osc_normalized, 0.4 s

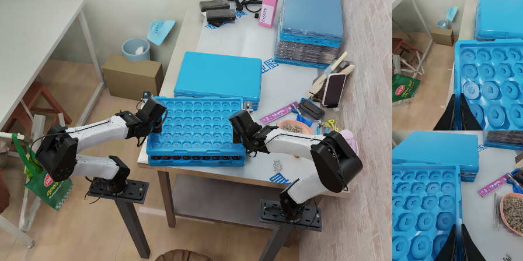R 266 -120 104, 75 10 -65, 15 -99 2, 11. L 251 238 105, 72 12 -68, 16 -99 -1, 11. Camera -508 -74 1088, 60 11 -79, 17 -99 -1

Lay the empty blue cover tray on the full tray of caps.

[0.009, -0.002, -0.130, -0.004, 0.001, -0.001, 0.89, -0.005, 0.005, -0.132, 0.000, 0.000, 0.000, 0.88]
